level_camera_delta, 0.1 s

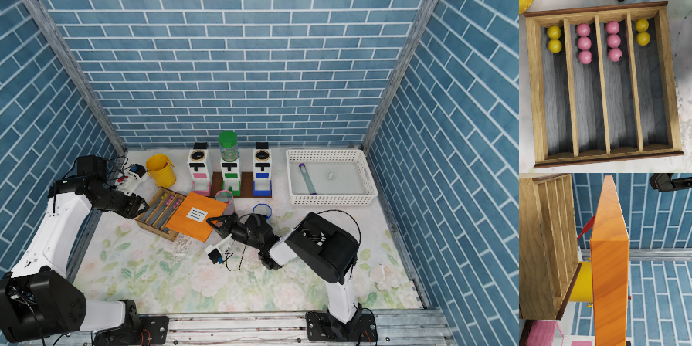R -158 734 406, -91 6 40, -5 -100 3, 6. L -379 680 431, 23 88 42, 89 -1 -45, 47. Camera 867, 0 77 64, 100 0 0

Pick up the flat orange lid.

R514480496505500505494 L496487500511497496501
